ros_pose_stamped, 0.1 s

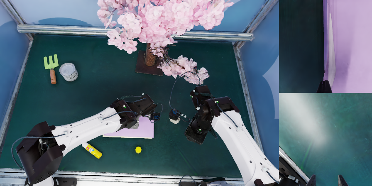R 202 -243 111, -12 6 -99, 84 -52 -13, 31. L 297 -2 64, 40 0 -92, -92 1 -40, 1. Camera 41 -32 843, 42 0 -91, 4 -100 2
right_pose: {position: {x: 0.2018, y: -0.2434, z: 0.1111}, orientation: {x: -0.871, y: -0.486, z: 0.039, w: 0.056}}
right_gripper: {position: 0.0307}
left_pose: {position: {x: 0.2969, y: -0.0020, z: 0.0641}, orientation: {x: -0.689, y: 0.695, z: -0.146, w: 0.144}}
left_gripper: {position: 0.0012}

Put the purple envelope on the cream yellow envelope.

right_pose: {position: {x: 0.2019, y: -0.2435, z: 0.1111}, orientation: {x: -0.872, y: -0.485, z: 0.038, w: 0.056}}
right_gripper: {position: 0.0304}
left_pose: {position: {x: 0.2970, y: 0.0021, z: 0.0498}, orientation: {x: -0.692, y: 0.693, z: -0.139, w: 0.145}}
left_gripper: {position: 0.0004}
